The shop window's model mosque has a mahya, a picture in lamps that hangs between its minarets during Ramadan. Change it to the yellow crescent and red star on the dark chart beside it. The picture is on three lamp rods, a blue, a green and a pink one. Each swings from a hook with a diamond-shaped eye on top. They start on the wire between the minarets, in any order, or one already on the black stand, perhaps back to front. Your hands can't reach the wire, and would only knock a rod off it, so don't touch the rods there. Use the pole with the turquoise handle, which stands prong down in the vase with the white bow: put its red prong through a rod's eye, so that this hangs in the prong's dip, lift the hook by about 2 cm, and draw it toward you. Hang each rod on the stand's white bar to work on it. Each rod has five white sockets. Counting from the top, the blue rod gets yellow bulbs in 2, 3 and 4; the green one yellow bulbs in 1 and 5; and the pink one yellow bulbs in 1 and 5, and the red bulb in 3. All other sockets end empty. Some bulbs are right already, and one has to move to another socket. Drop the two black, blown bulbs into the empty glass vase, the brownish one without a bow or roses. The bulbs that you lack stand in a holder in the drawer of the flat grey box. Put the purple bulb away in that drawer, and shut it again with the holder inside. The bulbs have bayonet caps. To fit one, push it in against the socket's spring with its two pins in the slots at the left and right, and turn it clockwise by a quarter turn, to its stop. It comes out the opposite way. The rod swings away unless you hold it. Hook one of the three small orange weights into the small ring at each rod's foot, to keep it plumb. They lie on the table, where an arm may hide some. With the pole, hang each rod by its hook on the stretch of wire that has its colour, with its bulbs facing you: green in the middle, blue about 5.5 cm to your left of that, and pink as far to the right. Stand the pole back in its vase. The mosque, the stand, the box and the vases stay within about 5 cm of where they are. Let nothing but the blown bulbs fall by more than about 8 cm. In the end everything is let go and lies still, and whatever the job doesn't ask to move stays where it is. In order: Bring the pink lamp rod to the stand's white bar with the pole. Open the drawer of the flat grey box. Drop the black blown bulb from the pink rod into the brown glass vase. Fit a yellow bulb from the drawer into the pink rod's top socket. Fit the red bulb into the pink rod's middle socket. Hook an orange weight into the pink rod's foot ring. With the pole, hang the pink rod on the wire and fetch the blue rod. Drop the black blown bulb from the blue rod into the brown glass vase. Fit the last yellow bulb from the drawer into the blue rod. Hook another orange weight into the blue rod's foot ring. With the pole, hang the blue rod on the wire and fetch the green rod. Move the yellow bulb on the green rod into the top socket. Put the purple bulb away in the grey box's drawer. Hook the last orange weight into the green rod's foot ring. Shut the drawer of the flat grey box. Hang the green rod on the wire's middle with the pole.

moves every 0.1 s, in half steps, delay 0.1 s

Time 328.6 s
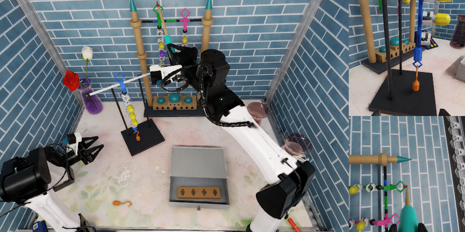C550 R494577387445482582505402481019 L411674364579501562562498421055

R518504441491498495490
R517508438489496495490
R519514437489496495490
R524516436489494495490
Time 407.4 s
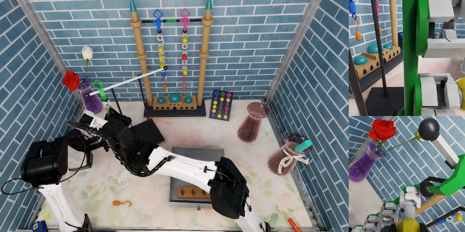C550 R437625365456506590561429535021 L433676378588501547547500412019

R497502510499492502490
R497502510499492502490
R497502510499492502490
R497500510499492502490
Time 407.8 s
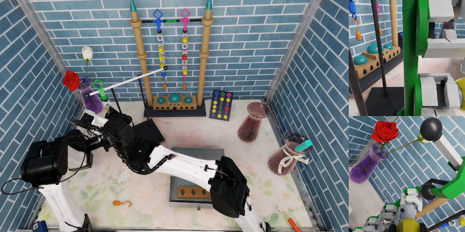C550 R437625366453506588560429537021 L433676378588501547547500412019

R497502510499492502490
R497502510499492502490
R497502510499492502490
R498502512499492502490
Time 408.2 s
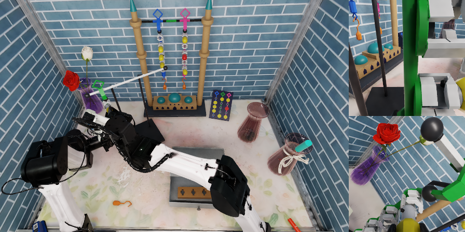C550 R436625367450507587559429539021 L433676379588501547547499412019

R498502512498492501490
R500502513498492501490
R502502513498494501490
R503502511
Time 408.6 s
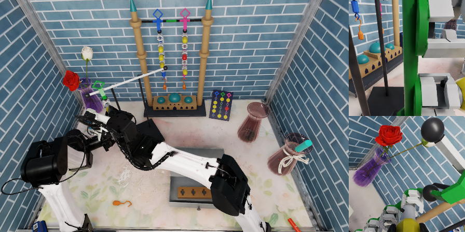C550 R436625367448507585557429541021 L432676379588501548548499412019

R505502512
R505502510
R505502512
R505502510
R505502510
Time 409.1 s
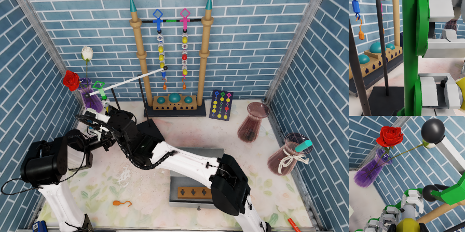C550 R436625368447507584557429542021 L432676379588501548548498412019

R505502510
R505504510
R506504508 L503502497
R506504508 L503502497
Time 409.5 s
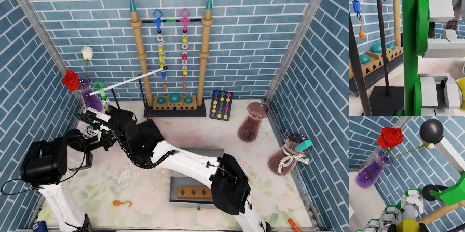C550 R436625368446507584557430543021 L432676379587501549549498413019

R505504506 L503502497
R505504506 L503502497
R505504506 L503502497
R505504506 L503502497
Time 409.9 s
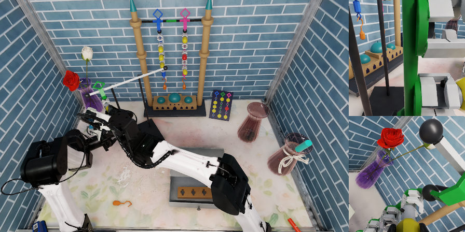C550 R436625368445507583557430543021 L432676379587501549549498413019

R505504506 L503502497
R503504503 L503502497
R505504504 L503502497
R505504506 L503502497
R505504504 L503502497
R503504503 L503502497
R503504503 L503502497
R503504503 L503502497
R514502496501506498490 L503500497
R526502489500508500490 L503502497
R536506484501518498490 L503502497
R543508482500526494490 L503500497
R528504477498526493490
R517504478498524493490
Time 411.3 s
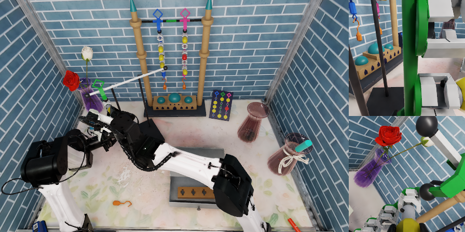C550 R438626366448506585559430541021 L433676378588501547547502411019

R510502480498522493490 L494500505
R504502480497518495490 L494500505495496496490
R498500479499516496490 L494502505495496496490
R490500478501510498490 L494502506495496496490
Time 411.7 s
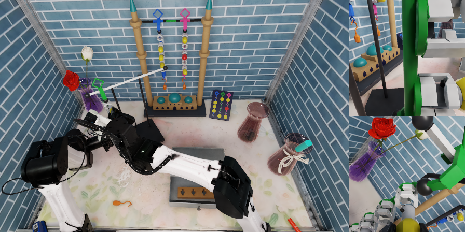C550 R440625365455507589561429536021 L433676378589501546546503411019

R484500476501506498490 L494502506493496496490
R478500475 L494504506493496496490
R478500475 L494504506492496498490
R480498475 L494502506494496498490
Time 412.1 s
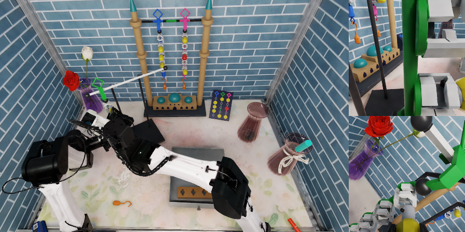C550 R439625365459507591562429533021 L433676378589500546546503411019

R482500476 L496502505494496498490
R481500473 L496502505494496498490
R481498473 L496502505494496498490
R481498473 L496502505494496498490
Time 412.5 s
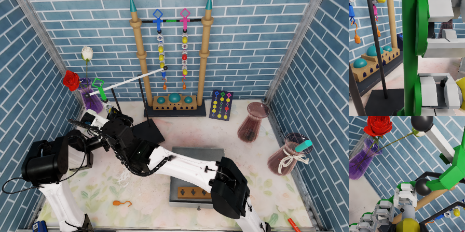C550 R439625365460507591562429533021 L433676378589500546546503411019

R486498479 L498502506494496498490
R487498481 L499502504494496498490
R491496487 L497502503
R497494495 L497500503
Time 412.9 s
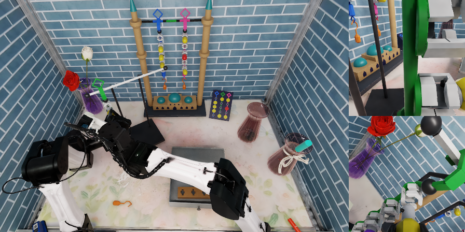C550 R438626363460507591562428533021 L433676378589501546546502411019

R500494500
R500494500
R500496500
hold
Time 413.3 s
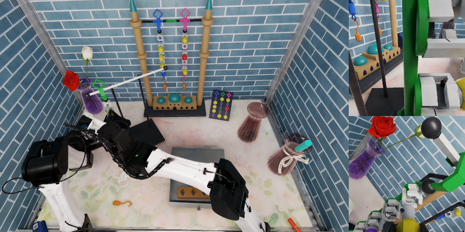C550 R437626363459507591562429533021 L433676378589501546546501411019

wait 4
R500496500501500502490
R500494500
R500494500
R500494500
R500494500
R500494500
R500496500
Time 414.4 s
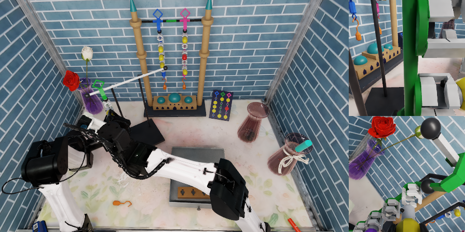C550 R437625363459507591562429533021 L433676378588501547547500412019

R500496500
hold
hold
hold
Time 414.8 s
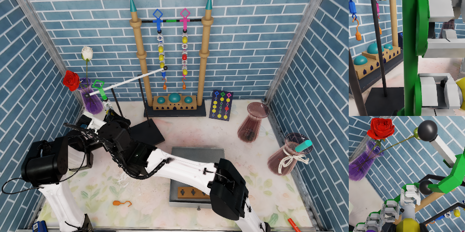C550 R437625363459506591562429533021 L433676378588501547547500412019

hold
R504500507500502500490
R510500516500504500490
R509500513
R502500507500500500490
R501500511499498502490
R500502513499496502490
R500502515499494502490
R498502514499494502490
R497504511498492499490
R497504511498492499490
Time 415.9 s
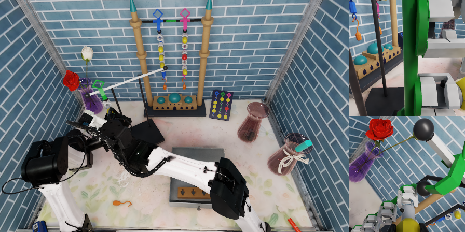C550 R438624364458506591562430534021 L433676378588501547547500412019

R495504511498492499490
R497504511498492499490
R497504511498492499490
R497504511498492499490
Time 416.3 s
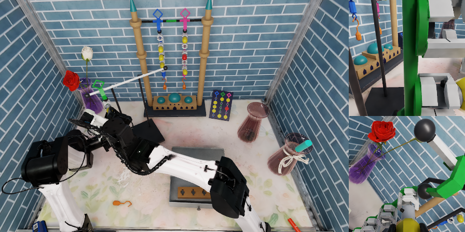C550 R437625365455506589562430536021 L433676378588501547547500412019

R497504511498492499490
R497504511498492499490
R497504511498492499490
R497504510498492499490
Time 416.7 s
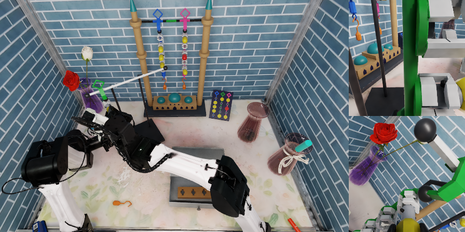C550 R437625367452506588561430538021 L433676378588501547547500412019

R497504510498492499490
R495506509498490499490
R497506510498492499490
R497506511498492499490
